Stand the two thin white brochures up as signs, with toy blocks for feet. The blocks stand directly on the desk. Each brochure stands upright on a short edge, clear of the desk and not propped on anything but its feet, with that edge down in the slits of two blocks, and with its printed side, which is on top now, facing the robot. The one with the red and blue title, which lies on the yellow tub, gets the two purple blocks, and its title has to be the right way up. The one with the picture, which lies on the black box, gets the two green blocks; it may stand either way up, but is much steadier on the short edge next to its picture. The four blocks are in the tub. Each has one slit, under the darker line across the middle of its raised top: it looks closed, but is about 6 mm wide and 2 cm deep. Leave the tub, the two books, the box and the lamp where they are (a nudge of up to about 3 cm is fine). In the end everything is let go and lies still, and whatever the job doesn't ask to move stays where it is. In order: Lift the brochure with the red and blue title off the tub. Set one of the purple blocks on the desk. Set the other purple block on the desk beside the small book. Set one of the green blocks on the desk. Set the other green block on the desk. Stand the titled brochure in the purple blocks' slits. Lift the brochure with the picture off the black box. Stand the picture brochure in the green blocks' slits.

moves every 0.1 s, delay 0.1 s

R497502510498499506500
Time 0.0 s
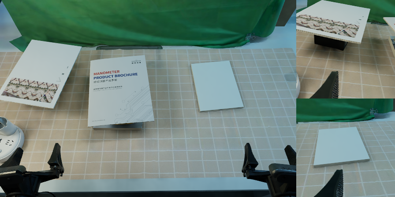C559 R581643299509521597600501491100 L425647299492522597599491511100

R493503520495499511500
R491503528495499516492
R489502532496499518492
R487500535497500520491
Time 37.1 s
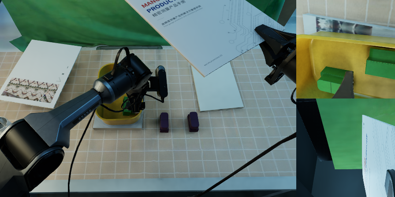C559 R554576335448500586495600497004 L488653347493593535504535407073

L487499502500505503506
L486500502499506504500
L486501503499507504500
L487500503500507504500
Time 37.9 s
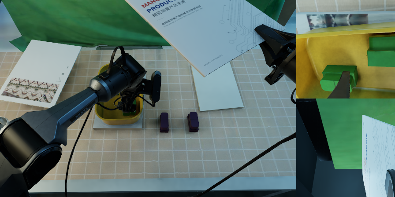C559 R554576335448500586495600497004 L484655347491594533488532406079

L494496503
L494496504
L495497503
L496497502
L498498500
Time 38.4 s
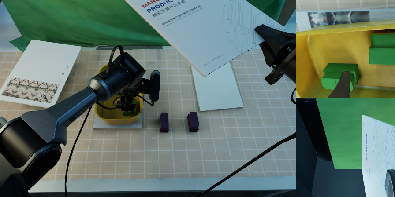C559 R554576335448500586495600497004 L483655348490594533489532406079

hold
hold
hold
hold
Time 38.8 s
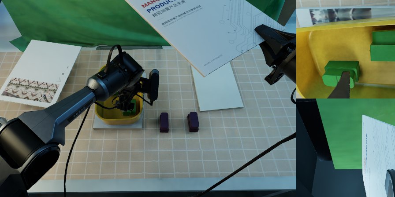C559 R554576335448500586495600497004 L482654348490594534489533406079

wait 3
L500515501498499502500
L500530501496498504500
L500537501494498505500
L500545501493497506500
L500546501494497506500
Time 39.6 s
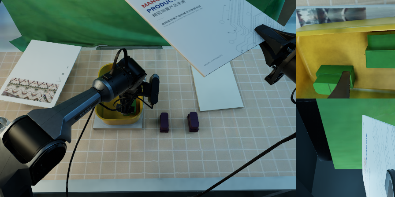C559 R554576335448500586495600497004 L481661347486595529488528405079

L499542501495497506500
L500528501497498503493
L501516500498499501493
L502510500
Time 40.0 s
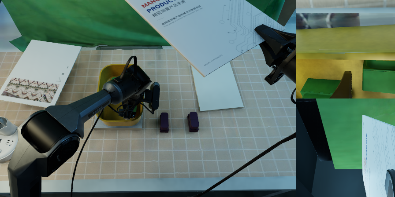C559 R554576335448500586495600497004 L481671347479595524489522403074

L502507500
L502507500
L502507500
L502506500499499500478
L501505500500499500478
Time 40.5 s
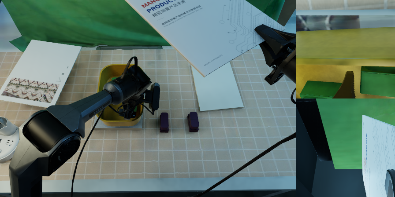C559 R554576335448500586495600497004 L481673348479595524489522403069

L501502500500499500486
L501502500500499500486
L501502500500500500486
L501493500501500499490
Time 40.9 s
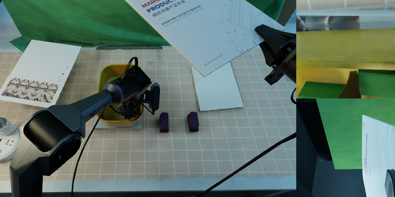C559 R554576335448500586495600497004 L481673348479595524489522403065

L501485500502501499490
L501469501505502496490
L502453501507503494490
L502441500510504492490
L500438498511505492490
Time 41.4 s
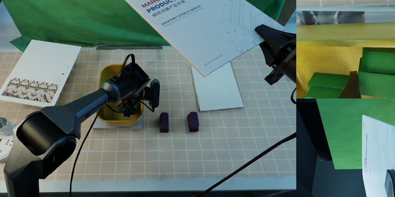C559 R554576335448500586495600497004 L481666348483594528490527404065

L499455498507504495490
L499474497504503497490
L499487496
L500489497
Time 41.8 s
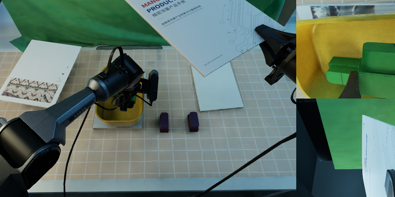C559 R554576335448500586495600497004 L481655349489593535489534407065

L499490497
L499490497
L500492497
L500495498
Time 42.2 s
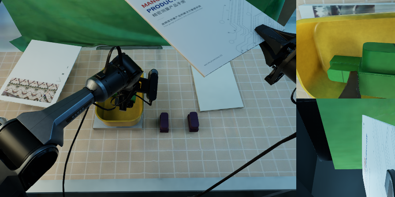C559 R554576335448500586495600497004 L481653349490593536489535407065

L500498498
hold
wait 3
L508485491504501494490
L515470482508502488490
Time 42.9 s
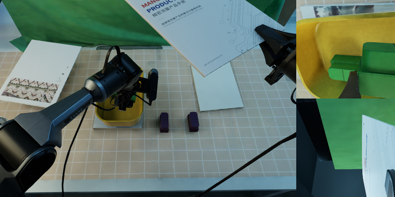C559 R554576335448500586495600497004 L481652348491593536488535407065

L524472473509501484490
L530481471509500481490
L530491472507499482490
L530497472506498482490
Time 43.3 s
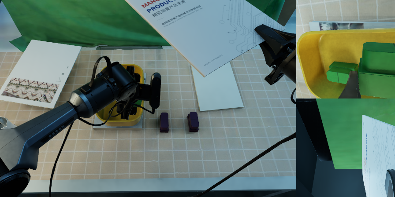C559 R554576335448500586495600497004 L488645338505590544492544411065

L530499471505498481490
L527500474505499482490
L526503474505499480490
L526505473505500478490
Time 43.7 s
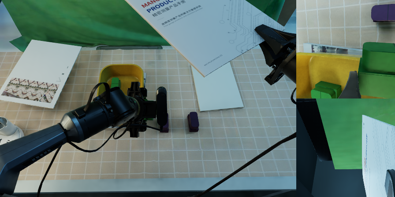C559 R554576335448500586495600497004 L496646327521586547501548412065

L520503482504500482490
L519507481503501481490
L518511478502502478490
L516519474499503476490
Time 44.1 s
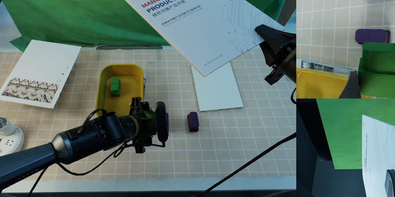C559 R554576335448500586495600497004 L501649318537579549510549414065

L514522474497504475490
L509523477496504476490
L503522480495503476490
L495519486495501477490
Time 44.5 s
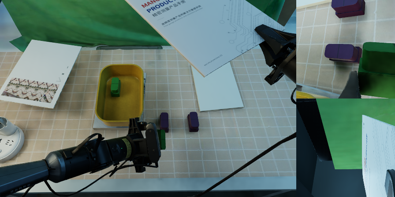C559 R554576335448500586495600497004 L503659308556570544517543411065

L491517487494502478490
L487515488494504479490
L484514488492505480490
L481512485489507481490
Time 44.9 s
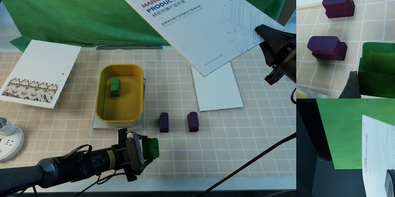C559 R554576335448500586495600497004 L498666304571559540524533409065

L478510482487509482490
L477510481487510484490
L479510482487510486490
L483508485489508488490
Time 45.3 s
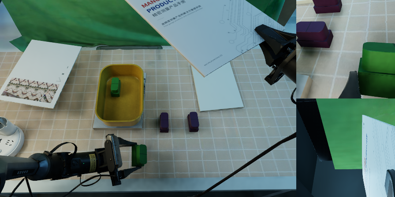C559 R554576335448500586495600497004 L490670300583549527521518404065

L490510490492505491490
L495512493496503494490
L498512496498502496490
L499511497499501497490
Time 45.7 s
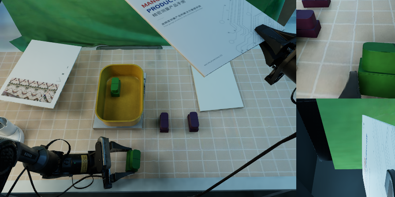C559 R554576335448500586495600497004 L486674297587545519517509402065

L499509499499500497490
L499508500498499497490
L499507500498499497490
L499507500498499497490
